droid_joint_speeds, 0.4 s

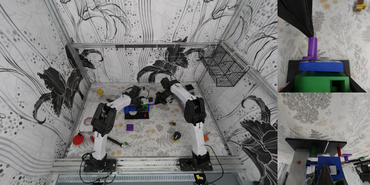R joints 17 132 117 -70 -31 102, 419 -83 98, -8 51 -85, -99 -13 1, 0. L joints -29 118 88 -33 30 57, 394 4 93, 14 -61 -78, -99 0 -17, 66. Camera -129 58 895, 64 0 -77, -1 -100 -1

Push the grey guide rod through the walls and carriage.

[0.00, -0.01, -0.01, 0.00, 0.00, 0.00, 1.00, -0.02, -0.06, -0.12, 0.15, -0.06, 0.00, 0.12]
